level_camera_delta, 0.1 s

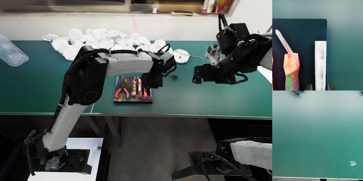R 288 377 359, 1 91 42, 100 0 -2, 93. L 73 509 449, 1 91 42, 100 0 -2, 18. Camera 547, -1 78 63, 100 1 0

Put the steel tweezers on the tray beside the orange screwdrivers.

R500500500500500500501 L497451483500500500501
